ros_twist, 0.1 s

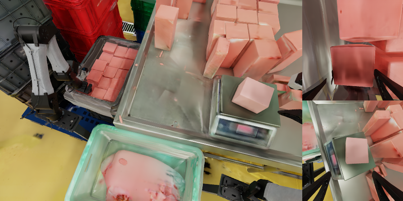R 281 -385 248, 25 52 -82, 97 -18 18, 94. L 245 537 -225, 21 9 -97, 7 -99 -8, 93. Camera -81 -73 705, 40 16 -90, 37 -93 0

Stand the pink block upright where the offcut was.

right_twist: {linear: {x: 0.000, y: 0.000, z: 0.000}, angular: {x: 0.00, y: 0.00, z: 0.00}}
right_gripper: {position: 0.095}
left_twist: {linear: {x: 0.002, y: -0.002, z: -0.029}, angular: {x: 0.00, y: 0.00, z: 0.00}}
left_gripper: {position: 0.094}
